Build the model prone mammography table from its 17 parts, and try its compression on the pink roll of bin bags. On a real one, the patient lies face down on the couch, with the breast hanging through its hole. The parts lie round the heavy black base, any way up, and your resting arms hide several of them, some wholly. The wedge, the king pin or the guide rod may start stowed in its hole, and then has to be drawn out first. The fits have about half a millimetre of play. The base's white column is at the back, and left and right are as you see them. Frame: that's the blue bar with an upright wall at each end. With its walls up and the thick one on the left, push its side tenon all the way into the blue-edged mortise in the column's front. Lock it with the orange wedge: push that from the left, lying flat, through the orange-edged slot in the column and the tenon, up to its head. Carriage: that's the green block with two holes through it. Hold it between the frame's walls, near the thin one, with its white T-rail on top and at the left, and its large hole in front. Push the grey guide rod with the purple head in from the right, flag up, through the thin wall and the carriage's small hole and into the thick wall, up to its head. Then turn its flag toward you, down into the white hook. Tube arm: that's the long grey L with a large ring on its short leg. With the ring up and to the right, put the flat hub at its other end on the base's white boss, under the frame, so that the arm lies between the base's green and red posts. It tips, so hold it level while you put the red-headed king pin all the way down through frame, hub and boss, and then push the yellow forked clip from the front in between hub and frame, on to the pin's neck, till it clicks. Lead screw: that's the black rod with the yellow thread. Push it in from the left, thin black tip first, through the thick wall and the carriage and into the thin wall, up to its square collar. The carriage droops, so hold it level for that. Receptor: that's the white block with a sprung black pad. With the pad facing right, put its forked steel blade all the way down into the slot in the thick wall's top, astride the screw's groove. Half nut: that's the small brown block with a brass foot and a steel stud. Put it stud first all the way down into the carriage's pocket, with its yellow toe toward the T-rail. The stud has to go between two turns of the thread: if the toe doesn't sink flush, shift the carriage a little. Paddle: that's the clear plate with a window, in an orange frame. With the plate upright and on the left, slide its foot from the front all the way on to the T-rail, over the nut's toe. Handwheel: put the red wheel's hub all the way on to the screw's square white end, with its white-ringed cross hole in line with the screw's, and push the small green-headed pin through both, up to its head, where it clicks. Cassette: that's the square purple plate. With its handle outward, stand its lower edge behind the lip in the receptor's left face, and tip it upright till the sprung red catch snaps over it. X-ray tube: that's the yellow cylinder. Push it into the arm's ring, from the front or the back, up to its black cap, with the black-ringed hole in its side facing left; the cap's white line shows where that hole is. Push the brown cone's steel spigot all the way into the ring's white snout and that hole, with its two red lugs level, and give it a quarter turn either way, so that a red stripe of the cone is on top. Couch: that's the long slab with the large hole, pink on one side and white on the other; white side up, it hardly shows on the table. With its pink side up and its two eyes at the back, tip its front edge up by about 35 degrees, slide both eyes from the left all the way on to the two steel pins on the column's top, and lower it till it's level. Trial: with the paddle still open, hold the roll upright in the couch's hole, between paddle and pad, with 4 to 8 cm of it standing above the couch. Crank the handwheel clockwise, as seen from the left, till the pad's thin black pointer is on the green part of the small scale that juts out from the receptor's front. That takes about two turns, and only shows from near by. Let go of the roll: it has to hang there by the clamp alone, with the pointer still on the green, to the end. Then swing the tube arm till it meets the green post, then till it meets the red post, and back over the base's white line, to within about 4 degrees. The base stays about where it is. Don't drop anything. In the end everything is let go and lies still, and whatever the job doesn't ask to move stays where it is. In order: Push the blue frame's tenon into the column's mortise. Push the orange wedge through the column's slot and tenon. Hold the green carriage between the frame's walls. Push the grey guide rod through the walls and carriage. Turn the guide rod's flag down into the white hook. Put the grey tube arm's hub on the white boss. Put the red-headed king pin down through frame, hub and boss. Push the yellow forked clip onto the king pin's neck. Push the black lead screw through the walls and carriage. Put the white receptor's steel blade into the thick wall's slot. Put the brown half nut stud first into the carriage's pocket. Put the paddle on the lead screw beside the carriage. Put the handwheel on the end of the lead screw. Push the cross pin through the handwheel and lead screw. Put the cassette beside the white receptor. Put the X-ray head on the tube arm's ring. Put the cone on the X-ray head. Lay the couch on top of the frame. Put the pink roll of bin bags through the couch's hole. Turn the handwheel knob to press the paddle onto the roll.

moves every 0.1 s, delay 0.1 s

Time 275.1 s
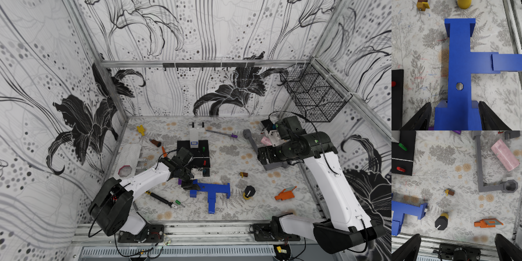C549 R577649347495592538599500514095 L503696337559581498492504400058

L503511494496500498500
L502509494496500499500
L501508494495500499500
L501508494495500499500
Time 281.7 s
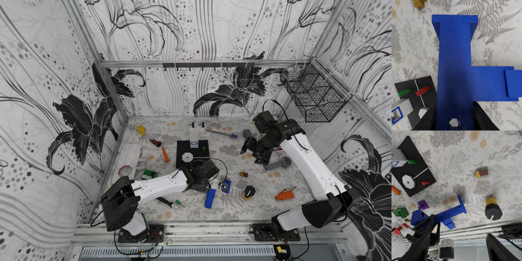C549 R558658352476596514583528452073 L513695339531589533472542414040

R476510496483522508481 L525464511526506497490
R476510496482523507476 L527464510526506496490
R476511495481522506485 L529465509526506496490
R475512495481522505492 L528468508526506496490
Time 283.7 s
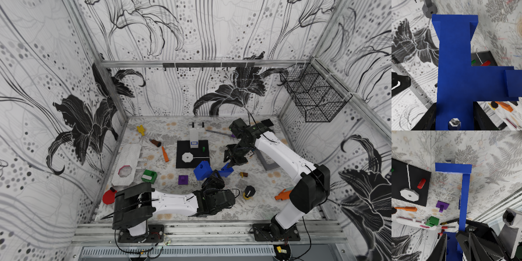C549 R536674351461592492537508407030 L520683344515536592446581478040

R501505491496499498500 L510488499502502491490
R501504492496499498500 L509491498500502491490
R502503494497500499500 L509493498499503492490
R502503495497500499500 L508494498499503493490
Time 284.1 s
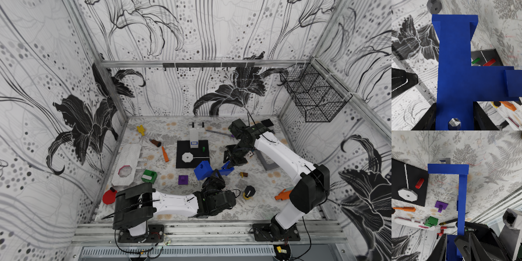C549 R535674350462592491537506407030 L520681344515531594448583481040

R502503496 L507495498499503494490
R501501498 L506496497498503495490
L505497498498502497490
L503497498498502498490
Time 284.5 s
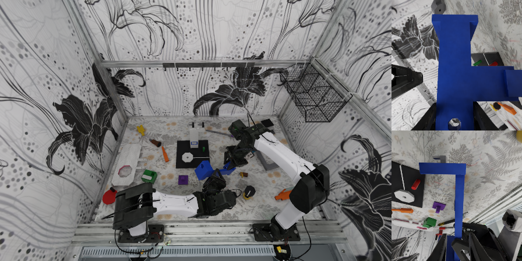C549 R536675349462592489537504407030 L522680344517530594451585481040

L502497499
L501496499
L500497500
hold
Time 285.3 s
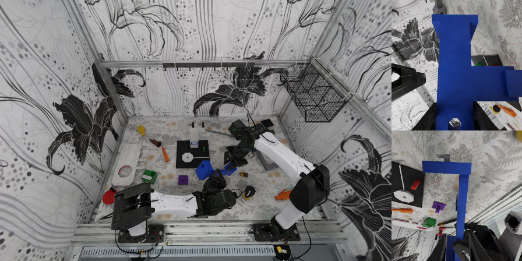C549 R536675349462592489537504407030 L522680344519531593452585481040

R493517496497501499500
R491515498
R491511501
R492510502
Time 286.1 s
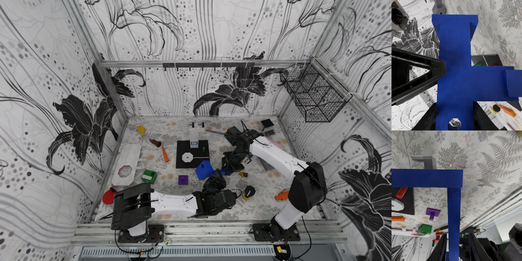C549 R534684346464592484537499407030 L522680344519532593452585481040

R494506503
R495504503
R495502503
R496500503501501501470
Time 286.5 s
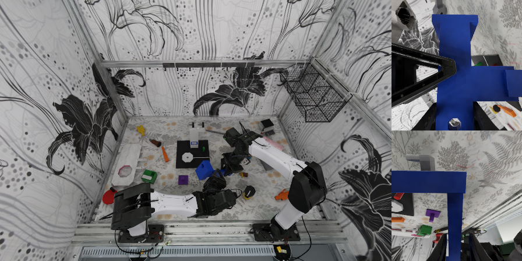C549 R533686345464592485537499407030 L522680344519532593452585481040

R496500502501500501470
R497500501500500500488
R497500501500500501489
R497500501500500501489
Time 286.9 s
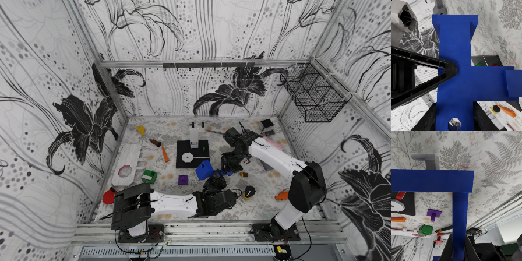C549 R532686346464592486536500407012 L522680343519532593452585481040

R498500501
R498500501
R498500501
R498500501
R498500501
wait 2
L501499500501500500518
L501499500501500499518
L501499500501500499517
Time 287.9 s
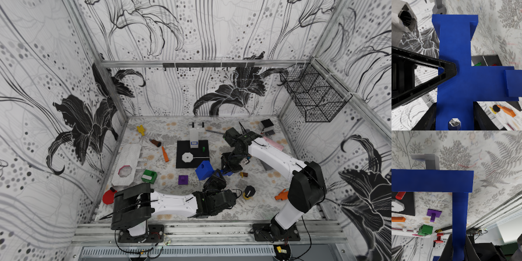C549 R532686346464592485536499407012 L522679344519531593452586481048

R500497500 L499504500
R501496500 L499504499
R501496500 L499504499
R500497500 L499503500
R501497501 L496501492
R501498501 L494499483498500501500
R501498501 L492497477
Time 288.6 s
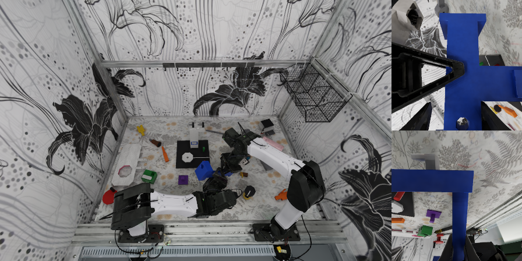C549 R532687346464592485536499407012 L523679344519530593452586482057

R502498501 L491495473
R502498501 L481498472497500501500
R503498501 L470502470496500501500
R503498501 L468507477496499502500
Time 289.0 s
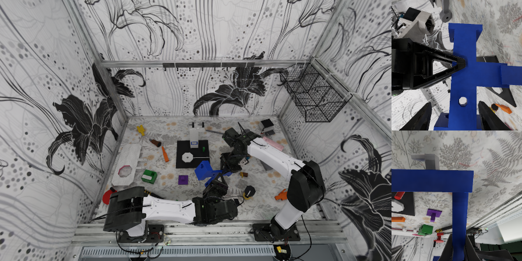C549 R531686346463592485536499407012 L522675334523531592456588482057

R503498501 L459508488494502501500
R502498500 L454507497492505499500
R502498500 L456505500492506499500
R502498500 L465500501491509493500
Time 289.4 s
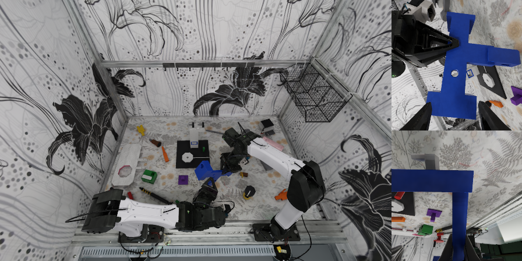C549 R531686346463592485536499407012 L513673329527532591461590480057

L471503501490512491500
L473508506489509490500
L481505509488506487500
L491506511487501486500
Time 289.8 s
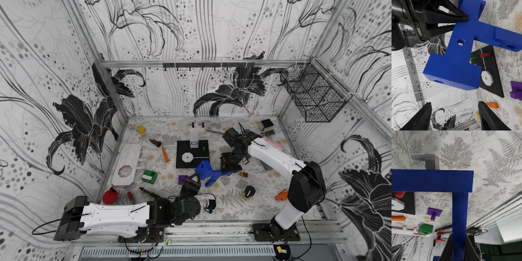C549 R531686346463592485537500407012 L498667332538531587479595475057

L494511512485498488500
L495512513484494487500
L495510515483492486500
L495507515483490486500
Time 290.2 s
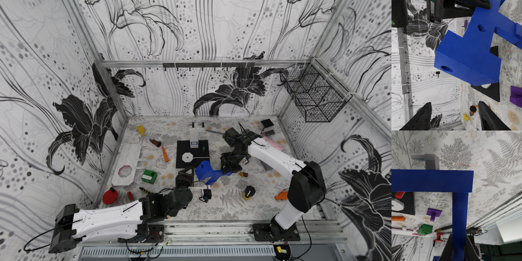C549 R532686346463592485537500407012 L494666338537533587497594466057

L496506516483488486500
L495509516483487486500
L493510516482487486500
L491511517483486486500
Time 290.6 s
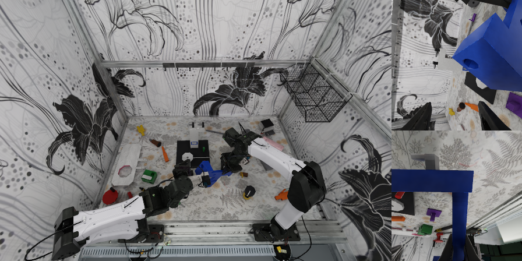C549 R532686346463592485537500407012 L491663345530536588520588457057

L491510516483486486500
L491512515483486486500
L490512515483486485500
L488512515484485485500
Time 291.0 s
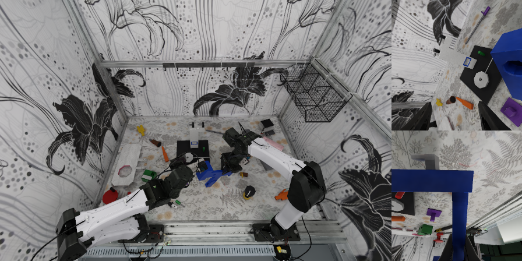C549 R532686346463592485537500407012 L488661351522540589539580454057

L488513514484485485500
L488513514485485485500
L488514514485485485500
L489514514484485484500
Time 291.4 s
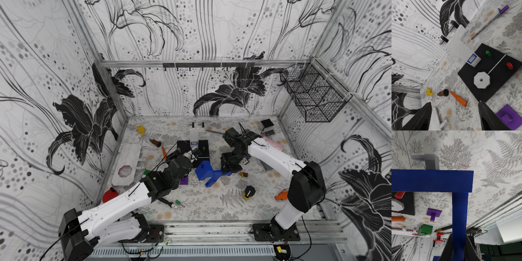C549 R532686346463592485537500407012 L483660358513545588563565458057

L490515514484485483500
L492516514484486483500
L493519514484487482500
L496521516483488482500
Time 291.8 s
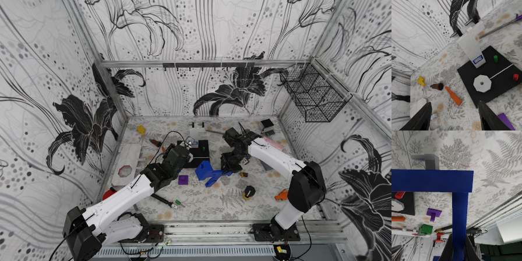C549 R532686346463592485537500407012 L479659364507550586579550465057

L499522517482489480500
L507525518481492479500
L513528518480495478500
L517531518479498477500
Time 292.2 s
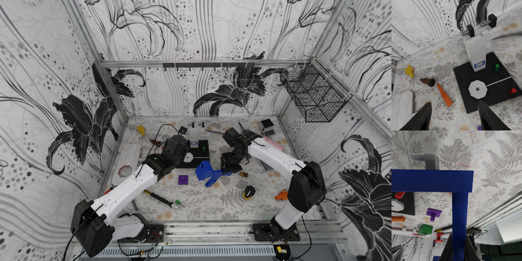C549 R532686346463592485537500407012 L477661373506558581593527474057

L519531519479500477500
R493493489504500501490 L516525511483501483500
R486485478508501504490 L514518502488502488500
R484482476510501505490 L511512496491503493500
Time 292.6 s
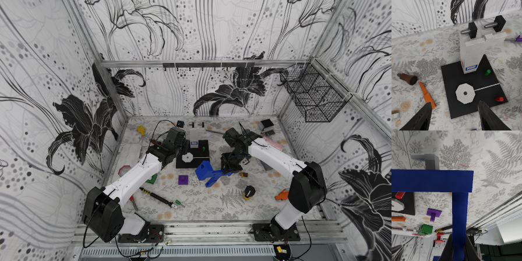C549 R532685345463592487537501407012 L480666379515566574597506475057

R477483483515501506490 L508510496493503496500
R473490495519502505490 L506510496494502498500
R470501511523503503490 L504511497494502499500
R468504525526503502490 L502511497494502500500
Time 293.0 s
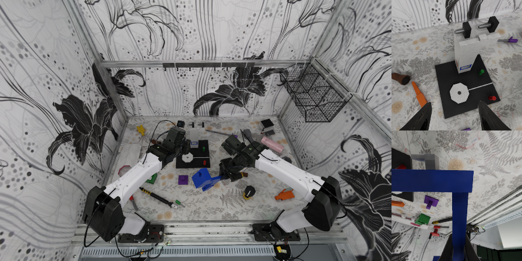C549 R528680337460592496539513409012 L482666379518567572597501474057

R467505539529504502490 L501510497495501500500
R465505545530505502490 L499507497497500501500
R464506547531505502490 L499503498
R463508548531505501490 L499502499
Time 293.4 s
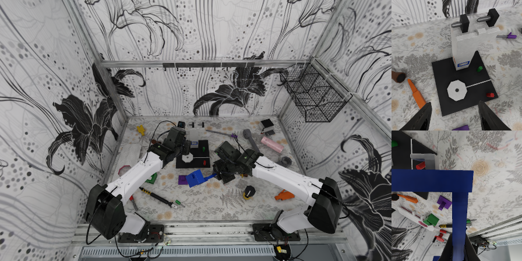C549 R521682341460590517540533414012 L483669378520569569596499473057

R464506548531506501490
R464502548532507502490
R465498546533508502490
R466496544534508502490
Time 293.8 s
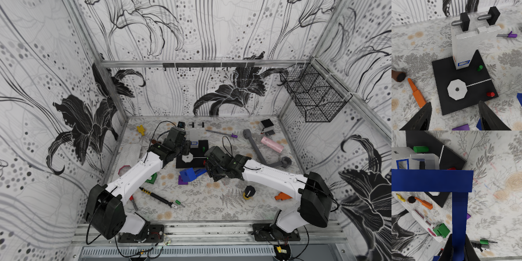C549 R513686351464585539539552424012 L483669378520570569596499473057

R467493541534509502490
R469491539534510503490
R472487534534512504490
R474485531534513505490
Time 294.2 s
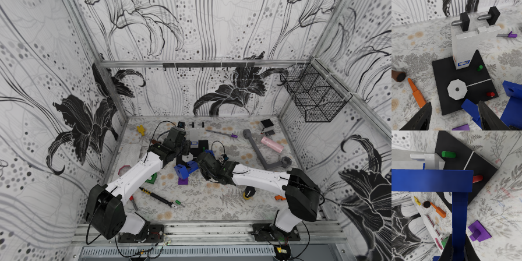C549 R505689360469571563538570440012 L483669378520570569596499473057

R478483525533514506490
R481481521533516507490
R486481515532518508490
R489480511531519510490
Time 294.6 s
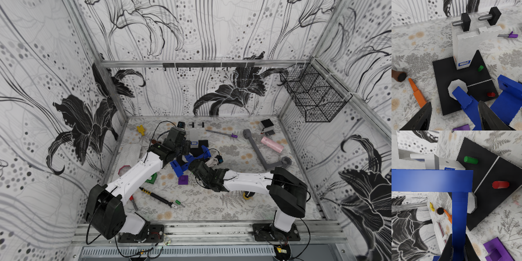C549 R499689365475553581534583457012 L482669378519570569596500473057

R495482505530520511490
R499484501529522512490
R505488496528523513490
R509492491526524514490
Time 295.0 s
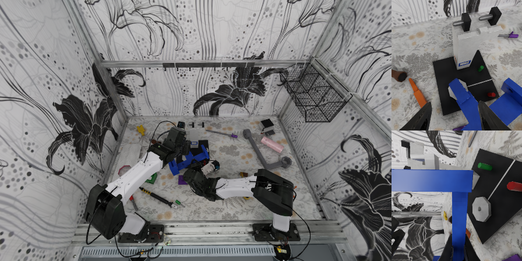C549 R496689365485531594527593474012 L482669378519570569596500473057

R517503489524525517490
R522512487522525519490
R522519498518521519490
R519519506513517518490
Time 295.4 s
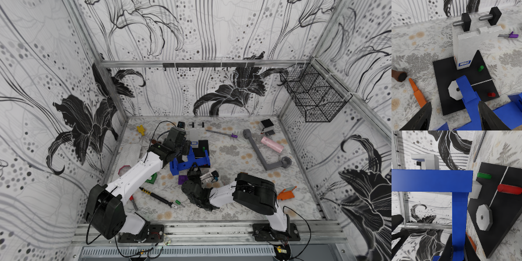C549 R498692363498513599518598488012 L482669378519570569596500473057

R515513511510512517490
R512507511509509516490
R507504514507507513490
R502503513505506511490
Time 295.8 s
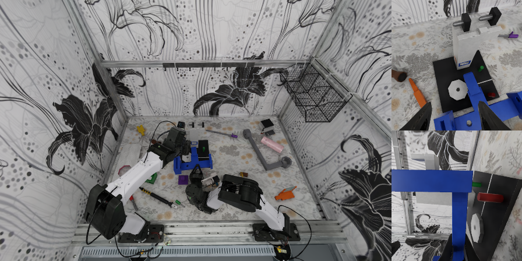C549 R502701365508504600509600496012 L482669378519570569596500473057

R500502511504504509490
R499503509503503507490
R499506507503502505490
R499508507502502504490
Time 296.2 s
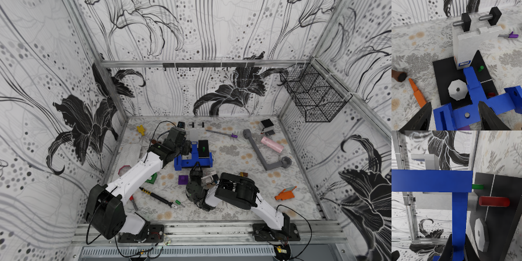C549 R502701369511502599504600498012 L482669378519570569596500473057

R498508507502501505490
R498507507502501505490
R498506505502501505490
R499505503502501505490
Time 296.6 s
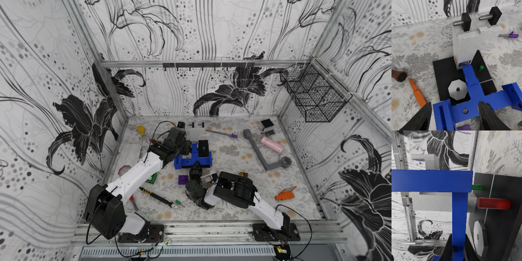C549 R501703371512502599504600498012 L482669378519570569596500473057

R499504501502500504490
R499504500502500504490
R500504500502501504490
R500505500502501504490
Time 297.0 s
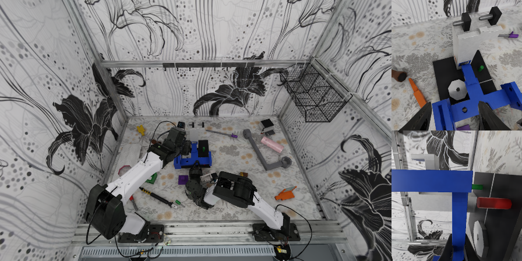C549 R501703371511501599504600498012 L482669378519570569596500473057

R501504500501501504490
R501500500501501503490
R501497500501501503490
R501498500501501503490
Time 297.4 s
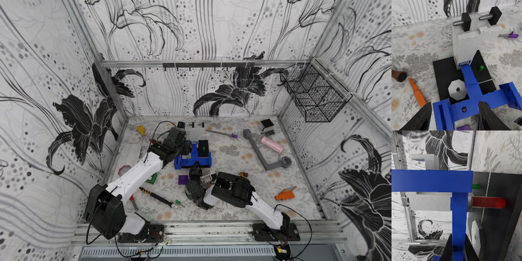C549 R501704371511501599502600499012 L482669378519570569596500473057

hold
hold
hold
hold
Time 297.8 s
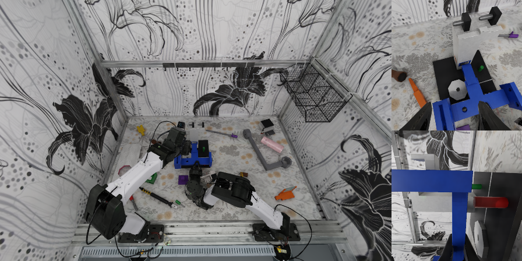C549 R501704371512500599500600500012 L482669378519570569596500473057

hold
hold
R499502502
R499502504
R499501504
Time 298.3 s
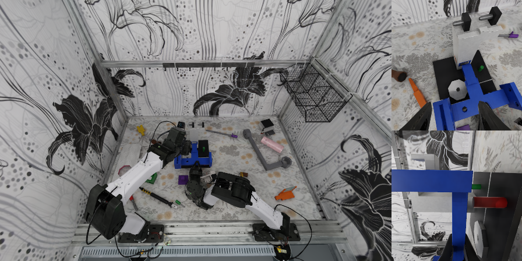C549 R501704371512500599499600500012 L482669378519570569596500473057

R500501503
hold
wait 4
R499501502499498499490
R499501504499498499490
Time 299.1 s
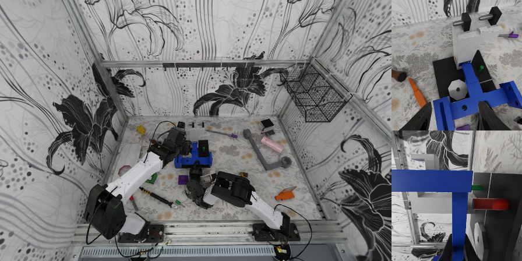C549 R501704372513500599499600500012 L482669378519570569596500473057

R499500503
R499499502
R499498500
R499498500
